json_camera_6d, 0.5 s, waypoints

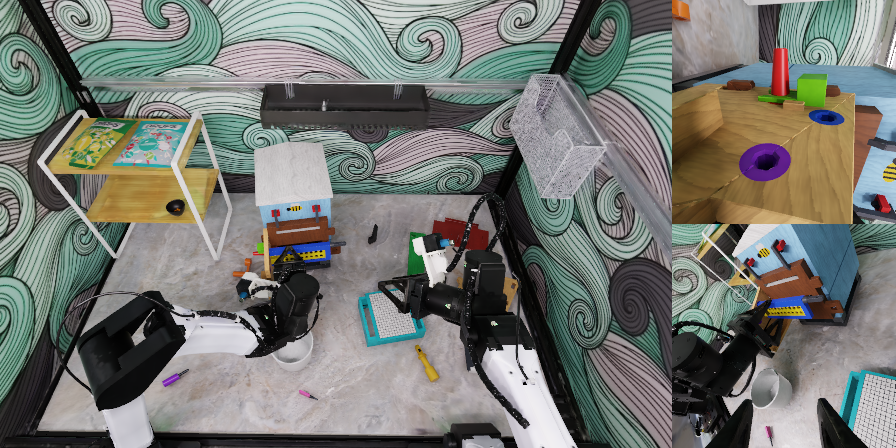R 106 116 742, -77 -17 62, 63 -2 78, 46. L -105 80 881, -12 -62 77, -3 -78 -63, 49. Camera 885, 0 -65 -76
{"right": {"position": [0.106, 0.116, 0.742], "rotation": [0.115, -0.986, -0.122, 0.628, -0.023, 0.778], "gripper": 0.046}, "left": {"position": [-0.105, 0.080, 0.881], "rotation": [-0.992, 0.104, -0.073, -0.035, -0.776, -0.630], "gripper": 0.049}}

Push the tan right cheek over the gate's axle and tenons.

{"right": {"position": [0.114, 0.105, 0.753], "rotation": [0.180, -0.984, -0.019, 0.655, 0.105, 0.748], "gripper": 0.036}, "left": {"position": [-0.105, 0.080, 0.881], "rotation": [-0.992, 0.103, -0.074, -0.034, -0.776, -0.629], "gripper": 0.005}}
